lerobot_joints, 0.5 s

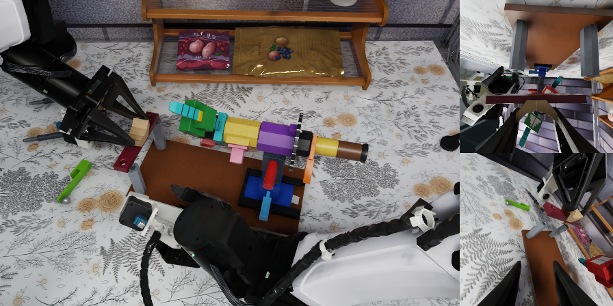R joints 68 103 42 34 26 -25, 240 85 86, 72 56 -41, 69 -47 56, 50. L joints -4 124 103 -92 55 -69, 344 145 147, -27 -80 -53, 96 -27 -8, 51. Camera -30 4 590, 59 -2 -81, -2 -100 1
{"right_j1.pos": 68.1, "right_j2.pos": 102.7, "right_j3.pos": 42.3, "right_j4.pos": 33.7, "right_j5.pos": 26.5, "right_j6.pos": -24.7, "right_grip.pos": 52, "left_j1.pos": -3.9, "left_j2.pos": 123.8, "left_j3.pos": 103.3, "left_j4.pos": -91.8, "left_j5.pos": 55.2, "left_j6.pos": -69.2, "left_grip.pos": 54}

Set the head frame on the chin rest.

{"right_j1.pos": 68.1, "right_j2.pos": 102.7, "right_j3.pos": 42.3, "right_j4.pos": 33.7, "right_j5.pos": 26.5, "right_j6.pos": -24.7, "right_grip.pos": 52, "left_j1.pos": -4.3, "left_j2.pos": 125.4, "left_j3.pos": 103.3, "left_j4.pos": -84.6, "left_j5.pos": 54.9, "left_j6.pos": -70.0, "left_grip.pos": 11}
